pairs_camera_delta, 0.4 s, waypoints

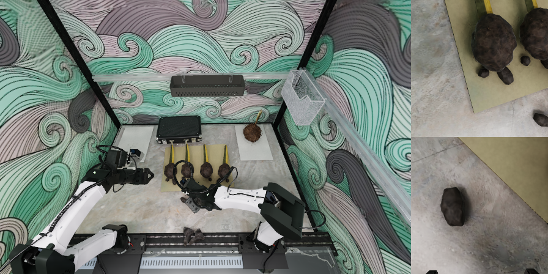R -57 301 818, -34 33 88, 66 -59 47, 57. L -282 180 789, 35 18 92, 94 -4 -35, 78. Camera 880, -1 -65 -76

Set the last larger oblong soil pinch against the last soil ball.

R: position x=-29 y=-1 z=-3 rotation rx=+0.7 ry=-7.2 rz=-2.9 grip=+1 | L: position x=+0 y=+0 z=+0 grip=+1
